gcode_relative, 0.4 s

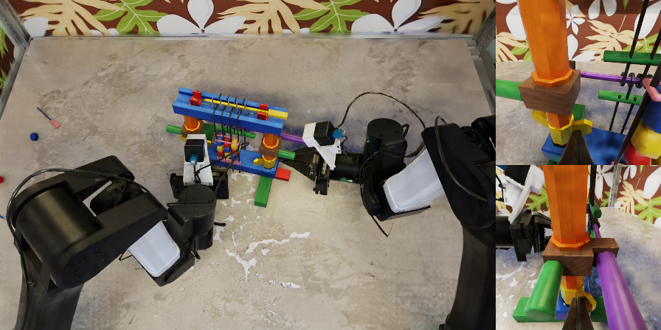R 363 -66 63, 24 96 -16, 97 -25 -2, 0. L 377 91 64, 99 0 -15, 0 -100 -1, 0. Camera -6 -5 720, 48 1 -88, 1 -100 -1

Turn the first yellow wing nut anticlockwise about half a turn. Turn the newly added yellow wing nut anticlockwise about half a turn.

T1 G91 G1 X7.2 Y0.9 Z0.9 A1.0 B-0.2 C0.8 S0.0
T2 G91 G1 X3.4 Y-0.1 Z0.7 A0.2 B0.0 C1.3 S0.0
